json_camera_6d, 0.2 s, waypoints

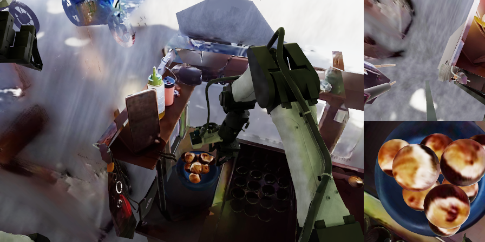R 108 113 882, -30 74 60, -23 -67 71, 58. L -288 -93 450, 1 31 95, 100 -3 0, 92. Camera 542, -3 -72 -70
{"right": {"position": [0.108, 0.113, 0.882], "rotation": [-0.924, -0.078, -0.374, -0.231, -0.665, 0.710], "gripper": 0.058}, "left": {"position": [-0.288, -0.093, 0.450], "rotation": [-0.026, -0.950, 0.311, 1.000, -0.027, 0.001], "gripper": 0.092}}

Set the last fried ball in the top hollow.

{"right": {"position": [0.150, 0.130, 0.864], "rotation": [-0.946, -0.229, -0.230, -0.011, -0.686, 0.727], "gripper": 0.058}, "left": {"position": [-0.288, -0.094, 0.450], "rotation": [-0.026, -0.951, 0.309, 1.000, -0.027, 0.001], "gripper": 0.092}}
